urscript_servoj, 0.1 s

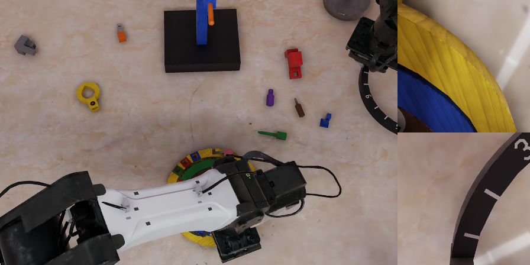R joints 1 128 104 -59 5 28, 461 -322 66, 14 -8 -99, -49 -87 0, 13. L joints -67 122 84 -53 -1 4, 160 -51 14, 2 1 -100, -94 -34 -2, 64. Camera -6 -1 845, 39 0 -92, 0 -100 0
servoj([0.0099, 2.2285, 1.8215, -1.0246, 0.0876, 0.4958]) # right
rq_move(219) # right
servoj([-1.1619, 2.1251, 1.4736, -0.9172, -0.0197, 0.0661]) # left
rq_move(81) # left

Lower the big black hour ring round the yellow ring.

rq_move(252) # right
servoj([-1.1599, 2.1315, 1.4847, -0.9291, 0.0026, 0.0672]) # left
rq_move(78) # left
